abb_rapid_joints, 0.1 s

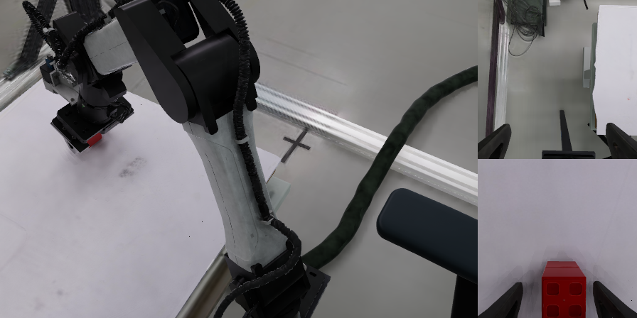R joints -20 114 74 -28 -5 -10, 425 -449 21, 39 -5 -92, -16 -99 -1, 71. L joints 13 78 97 -84 6 10, 275 358 294, 44 1 -90, 3 -100 1, 94. Camera -112 -3 711, 32 -57 -75, -87 -49 1
T_ROB_R: MoveAbsJ [-19.8,114.2,74.5,-28.0,-4.8,-9.8], vmax, fine, tool0;
T_ROB_R: g_MoveTo 71.1;
T_ROB_L: MoveAbsJ [13.3,77.7,97.5,-84.1,5.7,10.3], vmax, fine, tool0;
T_ROB_L: g_MoveTo 94.0;

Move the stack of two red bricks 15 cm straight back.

T_ROB_R: MoveAbsJ [-20.2,115.1,74.5,-26.1,-5.0,-10.1], vmax, fine, tool0;
T_ROB_R: g_MoveTo 62.0;
